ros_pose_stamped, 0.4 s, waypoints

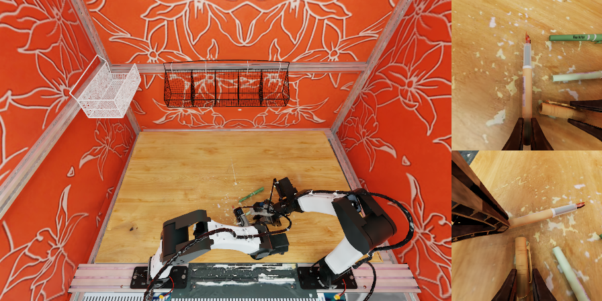R 204 -66 21, -14 76 -63, 99 16 -3, 17. L 165 -11 33, 63 15 -76, 39 -91 14, 9. Camera -131 54 877, 64 1 -77, 0 -100 -1
right_pose: {position: {x: 0.2036, y: -0.0659, z: 0.0213}, orientation: {x: -0.592, y: -0.683, z: -0.267, w: 0.334}}
right_gripper: {position: 0.0169}
left_pose: {position: {x: 0.1653, y: -0.0109, z: 0.0333}, orientation: {x: -0.914, y: -0.214, z: -0.344, w: 0.002}}
left_gripper: {position: 0.0086}

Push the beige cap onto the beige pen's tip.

right_pose: {position: {x: 0.2109, y: -0.0400, z: 0.0814}, orientation: {x: -0.508, y: -0.744, z: -0.236, w: 0.364}}
right_gripper: {position: 0.0000}
left_pose: {position: {x: 0.1453, y: 0.0366, z: 0.0693}, orientation: {x: -0.936, y: -0.048, z: -0.343, w: -0.054}}
left_gripper: {position: 0.0000}
